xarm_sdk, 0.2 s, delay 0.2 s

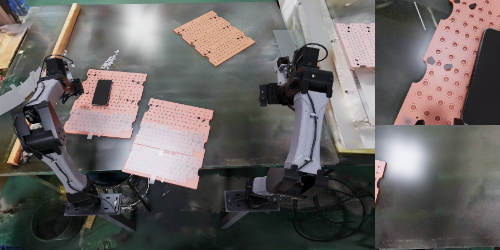R 273 -358 307, 47 -1 -88, -1 -100 0, 92. L 475 438 118, 55 14 -82, 27 -96 1, 25. Camera -194 -45 932, 51 -2 -86, -2 -100 1
right.set_servo_cartesian([273.3, -357.7, 306.6, 179.8, -27.8, -0.7])
right.set_gripper_position(850)
left.set_servo_cartesian([474.8, 438.4, 117.6, 179.0, -34.8, 16.3])
left.set_gripper_position(234)

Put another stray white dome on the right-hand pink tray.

right.set_servo_cartesian([273.3, -357.5, 306.8, 179.9, -27.8, -0.7])
left.set_servo_cartesian([462.7, 499.5, 117.5, 179.5, -32.5, 23.5])
left.set_gripper_position(229)
